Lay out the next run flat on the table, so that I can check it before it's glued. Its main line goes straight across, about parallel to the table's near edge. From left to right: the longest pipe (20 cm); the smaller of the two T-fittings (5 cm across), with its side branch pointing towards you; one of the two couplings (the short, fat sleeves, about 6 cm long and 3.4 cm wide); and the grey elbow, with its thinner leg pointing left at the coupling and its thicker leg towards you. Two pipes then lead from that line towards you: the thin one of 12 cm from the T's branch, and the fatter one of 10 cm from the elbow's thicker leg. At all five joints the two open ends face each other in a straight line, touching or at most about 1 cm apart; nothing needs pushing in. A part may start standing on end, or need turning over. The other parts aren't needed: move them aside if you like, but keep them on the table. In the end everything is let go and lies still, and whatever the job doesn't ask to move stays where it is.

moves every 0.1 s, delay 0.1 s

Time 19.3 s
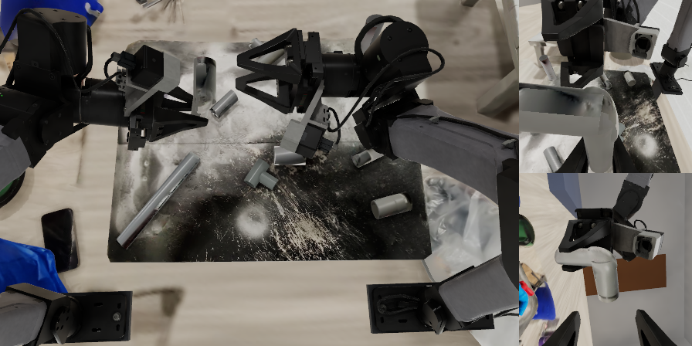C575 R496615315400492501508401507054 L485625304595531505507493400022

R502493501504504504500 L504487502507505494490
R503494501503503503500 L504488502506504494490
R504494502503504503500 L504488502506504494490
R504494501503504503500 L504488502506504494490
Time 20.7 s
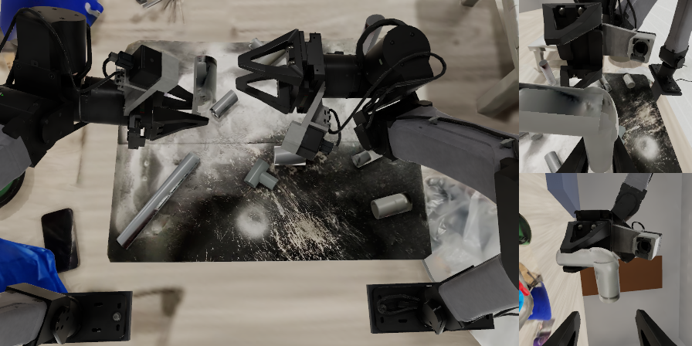C575 R496615315400491501509401505054 L485624304596529503505495400022

R502494502502503502500 L503490502505502496490
R502494502502503502500 L503490502504502496490
R502494502502503502500 L503491502504502496490
R503494502502503502500 L502491502504502496490
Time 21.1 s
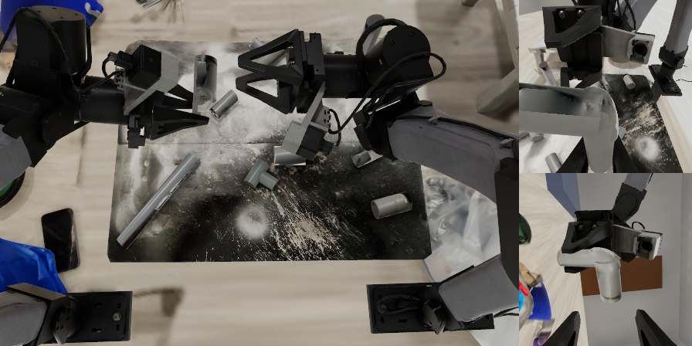C575 R496615315400491501509401505054 L486624304596528503504496400022

R503494502502503502500 L502491502504502496490
R503495501502503502500 L502492502503502496490
R502495501502502502500 L502492501503502496490
R502495500502502502500 L502492501503502497490
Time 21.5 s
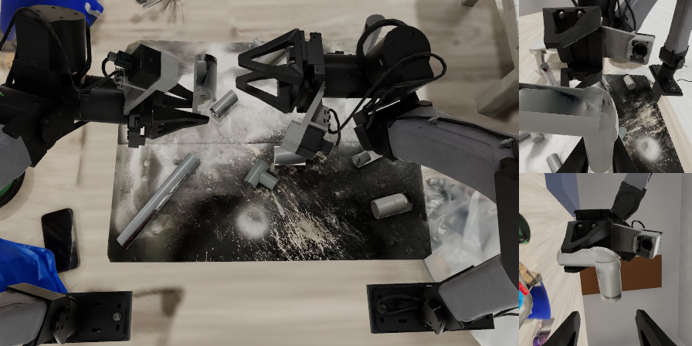C575 R496615315400490501510401505054 L486624304596528503504497400022

R502495501502502502500 L502492501503502497490
R502495501502502501500 L502492501503502497490
R502496501 L502492501503502497490
R502496501 L502492501503502497490
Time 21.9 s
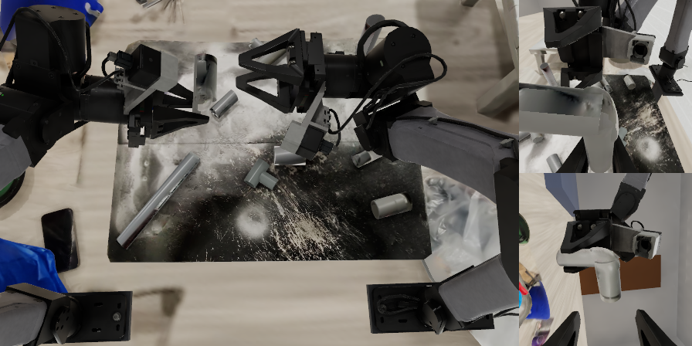C575 R496614315401490501510401505054 L486624304596527503504497400022

R502496501 L502492501502502497490
R502496501 L502493501502502497490
R502496500 L502493502502501497490
R502496501 L502494502502501498490
R501496500 L501495502502501498490
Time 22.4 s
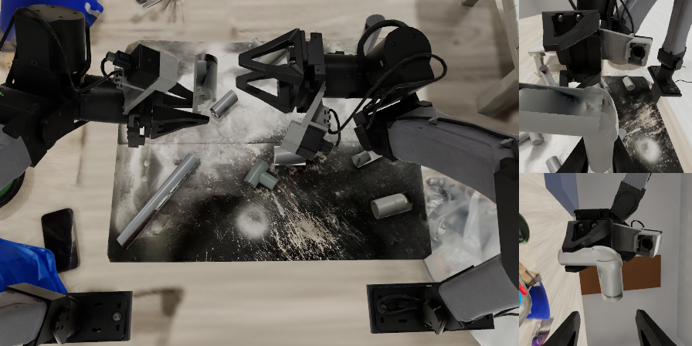C575 R496614315401490502510401505054 L486623304596526502503497400022

R501496500 L501495502
R501496500 L501495502
R502496500 L501496502
R502496500 L501495502
R501496500 L501495502
R501496499 L501495502
R501496499 L501495502
R501496499 L501495502
R501496499 L501495502
R502496499 L501495502
R502497499 L501495502
